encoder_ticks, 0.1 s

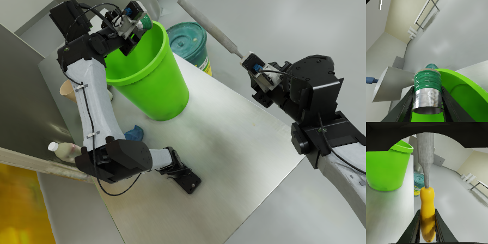R joints 52 114 97 5 -15 -30, 345 196 293, 39 90 -20, 86 -27 44, 26. L joints 59 71 90 -47 40 72, 261 533 406, 90 25 -36, -12 -66 -74, 48. Camera 52 1 707, 14 53 -84, 65 -69 -32
2636,3343,3151,2106,1879,1710,26,2715,2859,3074,1513,2500,2862,48

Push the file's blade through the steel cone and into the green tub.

2704,3429,3243,2107,1844,1955,0,2754,2974,3139,1438,2416,2846,5
